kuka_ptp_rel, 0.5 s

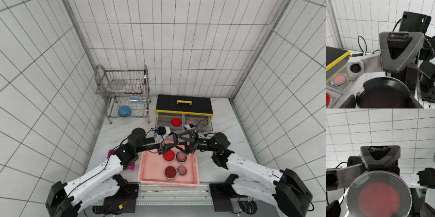R joints 40 61 26 46 -46 102, 166 -7 294, 7 99 12, -8 12 -99, 84. L joints -44 52 37 9 31 3, 175 11 299, 24 -96 -11, -97 -25 2, 61. Camera -124 68 886, 64 0 -77, 0 -100 0

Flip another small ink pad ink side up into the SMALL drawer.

R: PTP_REL {A1 0.26, A2 0.20, A3 -0.07, A4 0.37, A5 0.52, A6 -0.12}
R: GRIP(53.2)
L: PTP_REL {A1 -0.01, A2 0.00, A3 0.00, A4 -0.10, A5 -0.01, A6 0.00}
L: GRIP(50.7)
